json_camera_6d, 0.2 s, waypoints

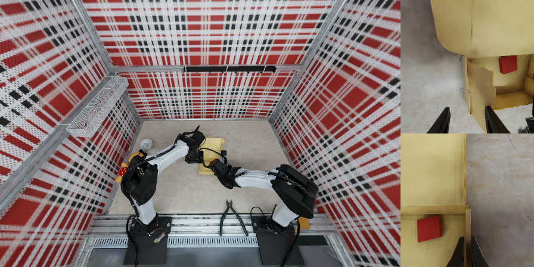R 136 204 814, 5 -10 99, 100 3 -4, 10. L -17 171 780, 20 53 82, 98 -5 -21, 43. Camera 799, -1 -64 -77
{"right": {"position": [0.136, 0.204, 0.814], "rotation": [0.030, -0.994, -0.103, 0.998, 0.034, -0.044], "gripper": 0.010}, "left": {"position": [-0.017, 0.171, 0.780], "rotation": [0.066, -0.846, 0.530, 0.977, -0.052, -0.205], "gripper": 0.043}}

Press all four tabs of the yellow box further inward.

{"right": {"position": [0.136, 0.204, 0.814], "rotation": [0.030, -0.994, -0.103, 0.998, 0.035, -0.044], "gripper": 0.009}, "left": {"position": [-0.007, 0.181, 0.794], "rotation": [0.055, -0.837, 0.545, 0.996, 0.005, -0.093], "gripper": 0.044}}
